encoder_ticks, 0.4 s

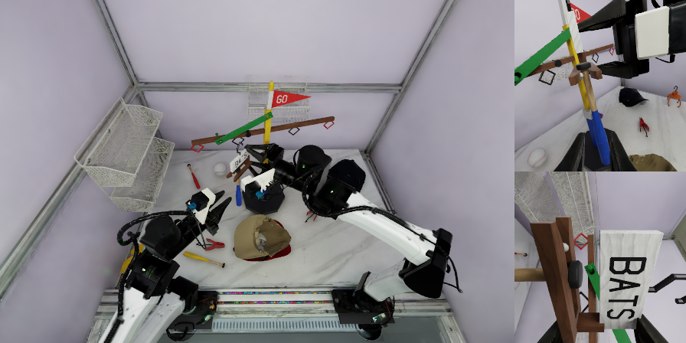R joints 51 85 85 0 -7 -86, 294 87 437, 54 84 -1, 7 -3 100, 57. L joints -22 27 41 -11 19 9, 200 157 366, 74 -68 4, -66 -73 -17, 24. Camera -130 74 885, 64 -2 -77, -1 -100 1
2625,3017,3014,2050,1973,1073,57,1794,2357,2513,1921,2268,2155,24

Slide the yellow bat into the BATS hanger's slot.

2625,3017,3014,2050,1973,1073,47,1981,2523,2749,1507,2608,2480,24
